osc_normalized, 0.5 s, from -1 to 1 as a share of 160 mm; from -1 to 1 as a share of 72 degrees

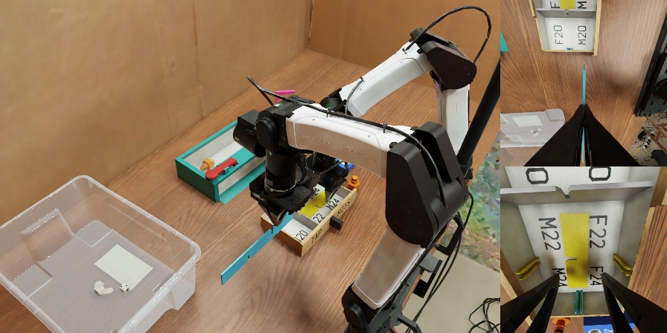R 263 -32 34, 1 2 -100, 99 -11 1, 59. L 237 208 165, 0 0 -100, -100 7 0, 3. Camera -44 666 779, 46 -60 -66, -79 -61 0

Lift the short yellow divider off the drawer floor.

[0.000, 0.000, -0.011, -0.001, 0.002, 0.000, -0.30, 0.000, 0.000, 0.000, 0.000, 0.000, 0.000, 1.00]
